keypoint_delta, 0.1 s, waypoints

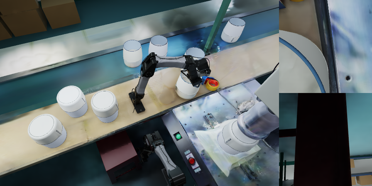R -32 1521 367, -65 65 -39, 46 -8 -89, 92. L 397 921 731, 42 91 3, 26 -8 -96, 50. Camera 1816, -1 82 58, 100 1 0

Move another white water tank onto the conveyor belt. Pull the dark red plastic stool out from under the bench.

R494501501499498503497501503 L507514500495503504497502495
